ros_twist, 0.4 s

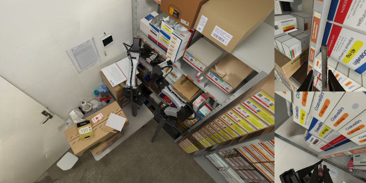R 223 87 450, 93 35 8, 25 -47 -84, 10. L 261 156 417, 78 -40 -48, 54 5 84, 27. Camera -493 -194 1407, 37 24 -90, 55 -84 0

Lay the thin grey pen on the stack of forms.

right_twist: {linear: {x: 0.001, y: 0.000, z: 0.001}, angular: {x: -0.01, y: 0.00, z: 0.00}}
right_gripper: {position: 0.000}
left_twist: {linear: {x: 0.005, y: 0.000, z: -0.003}, angular: {x: -0.05, y: 0.03, z: 0.00}}
left_gripper: {position: 0.000}
